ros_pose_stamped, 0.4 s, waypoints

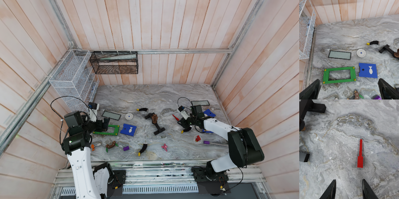R 337 -176 59, 45 43 -78, 63 -77 -7, 40. L 248 327 275, 81 -14 -58, -18 -98 -1, 92. Camera -117 59 880, 63 -1 -78, -2 -100 0
right_pose: {position: {x: 0.3368, y: -0.1764, z: 0.0594}, orientation: {x: -0.893, y: -0.306, z: -0.299, w: 0.139}}
right_gripper: {position: 0.0401}
left_pose: {position: {x: 0.2484, y: 0.3269, z: 0.2747}, orientation: {x: 0.884, y: -0.081, z: 0.459, w: 0.039}}
left_gripper: {position: 0.0922}

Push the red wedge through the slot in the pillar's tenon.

right_pose: {position: {x: 0.3456, y: -0.1901, z: 0.0577}, orientation: {x: -0.912, y: -0.273, z: -0.292, w: 0.087}}
right_gripper: {position: 0.0398}
left_pose: {position: {x: 0.2485, y: 0.3270, z: 0.2748}, orientation: {x: 0.884, y: -0.081, z: 0.459, w: 0.038}}
